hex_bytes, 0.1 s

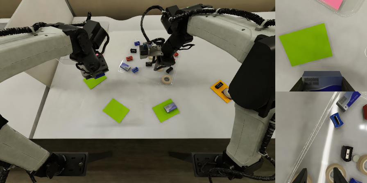R 70 458 344, -42 91 -3, -14 -3 99, 38. L -192 464 307, -8 98 19, 90 -1 44, 50. Camera 541, -2 91 42, 100 3 0

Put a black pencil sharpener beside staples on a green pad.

8098618207F68058479B983379782281F80776D946
